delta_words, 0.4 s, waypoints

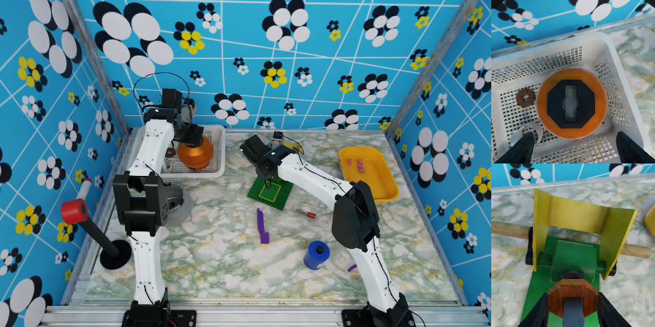R 126 753 599, 30 70 65, 94 -13 -30, 47. L -184 699 675, 14 83 54, 97 0 -25, 83. Camera 876, 2 78 62, 100 -2 0

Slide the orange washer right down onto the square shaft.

R right 3 down 16 away 11 ccw 1 close 44 L right 0 open 1
